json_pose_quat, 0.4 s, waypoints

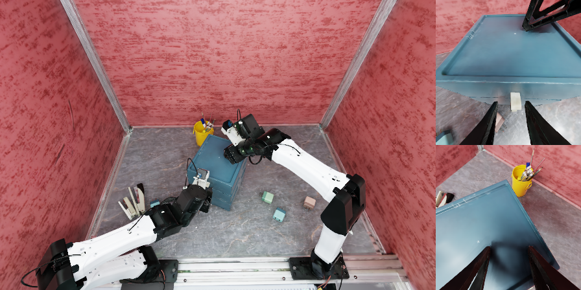R 369 -4 235, 48 39 -79, 63 -78 1, 57. L 239 102 178, 80 -32 -51, -38 -92 -1, 40. Camera -141 57 880, 65 -1 -76, -2 -100 0
{"right": {"position": [0.369, -0.004, 0.235], "rotation": [0.106, -0.890, -0.317, -0.310], "gripper": 0.057}, "left": {"position": [0.239, 0.102, 0.178], "rotation": [0.090, 0.853, -0.172, 0.484], "gripper": 0.040}}

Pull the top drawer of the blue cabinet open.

{"right": {"position": [0.363, -0.010, 0.217], "rotation": [0.098, -0.897, -0.316, -0.293], "gripper": 0.056}, "left": {"position": [0.241, 0.096, 0.185], "rotation": [0.101, 0.847, -0.171, 0.494]}}
